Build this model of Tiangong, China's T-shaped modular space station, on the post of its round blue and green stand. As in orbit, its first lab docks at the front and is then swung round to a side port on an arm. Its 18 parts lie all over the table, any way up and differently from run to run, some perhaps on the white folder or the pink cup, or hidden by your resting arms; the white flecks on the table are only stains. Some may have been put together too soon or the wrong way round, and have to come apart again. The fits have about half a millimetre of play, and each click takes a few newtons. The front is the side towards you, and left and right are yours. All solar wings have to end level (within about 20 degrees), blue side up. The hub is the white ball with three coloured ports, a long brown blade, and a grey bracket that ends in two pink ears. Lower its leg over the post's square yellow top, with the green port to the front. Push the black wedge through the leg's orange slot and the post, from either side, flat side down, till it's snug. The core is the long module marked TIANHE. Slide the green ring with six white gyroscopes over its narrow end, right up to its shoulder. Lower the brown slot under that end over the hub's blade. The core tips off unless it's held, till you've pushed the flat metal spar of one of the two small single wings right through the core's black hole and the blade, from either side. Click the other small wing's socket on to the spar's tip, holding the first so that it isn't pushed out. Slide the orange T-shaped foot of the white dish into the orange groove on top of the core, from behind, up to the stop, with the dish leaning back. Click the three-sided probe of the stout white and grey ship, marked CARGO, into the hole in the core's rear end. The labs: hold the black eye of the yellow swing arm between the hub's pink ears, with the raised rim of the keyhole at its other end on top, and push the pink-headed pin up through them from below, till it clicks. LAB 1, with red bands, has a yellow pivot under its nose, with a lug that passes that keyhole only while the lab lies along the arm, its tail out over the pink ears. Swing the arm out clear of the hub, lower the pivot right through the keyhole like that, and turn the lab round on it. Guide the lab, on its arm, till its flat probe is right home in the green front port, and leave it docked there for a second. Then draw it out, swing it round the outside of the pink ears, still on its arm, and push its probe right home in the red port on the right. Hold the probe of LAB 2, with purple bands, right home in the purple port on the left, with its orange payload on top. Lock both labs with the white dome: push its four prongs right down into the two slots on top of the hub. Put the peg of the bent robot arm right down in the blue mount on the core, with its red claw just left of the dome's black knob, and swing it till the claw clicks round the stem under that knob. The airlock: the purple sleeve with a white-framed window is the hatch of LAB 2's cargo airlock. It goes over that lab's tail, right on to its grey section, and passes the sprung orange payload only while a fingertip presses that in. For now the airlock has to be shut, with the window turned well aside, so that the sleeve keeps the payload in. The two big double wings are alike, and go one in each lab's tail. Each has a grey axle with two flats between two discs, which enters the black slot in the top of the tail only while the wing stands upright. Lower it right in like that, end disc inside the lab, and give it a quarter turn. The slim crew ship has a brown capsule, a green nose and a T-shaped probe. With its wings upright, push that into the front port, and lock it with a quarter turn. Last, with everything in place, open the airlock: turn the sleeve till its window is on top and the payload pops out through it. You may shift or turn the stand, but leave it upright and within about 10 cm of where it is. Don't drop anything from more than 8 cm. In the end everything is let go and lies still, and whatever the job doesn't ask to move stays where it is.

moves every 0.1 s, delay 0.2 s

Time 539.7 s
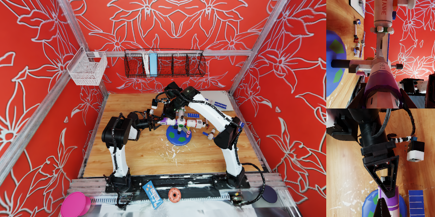C550 R502662369447585505509500600000 L505679372598498517497400505046

hold
hold
hold
R515494502500502498539 L499501501495500500490
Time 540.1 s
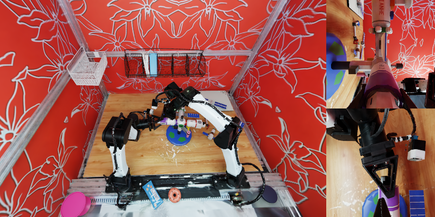C550 R502663369447585505509500600000 L505679372598497518497400502046

R528488504500504497539 L498501501491501501490
R530487503500504497525 L498501501491501501490
R539482505502506496500 L498501501491501501514
R546477506503507495500 L498500502492501501514
